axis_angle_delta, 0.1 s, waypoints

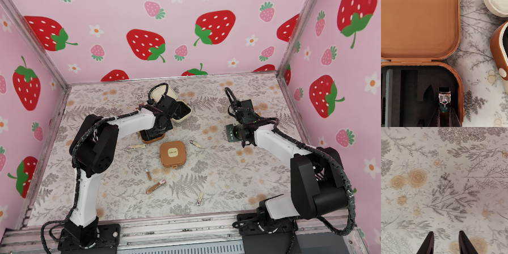R 331 -243 92, 52 5 -85, 9 -100 0, 29. L 425 72 26, 46 14 -88, 31 -95 1, 11. Camera -136 -45 849, 56 -2 -83, -7 -100 -2

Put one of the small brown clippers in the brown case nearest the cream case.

right position: 0.0 -0.1 0.1; rotation: -0.44 -0.89 0.07 0.3; gripper: 3.0
left position: 0.2 0.1 0.2; rotation: 0.81 0.54 -0.24 0.5; gripper: 0.6
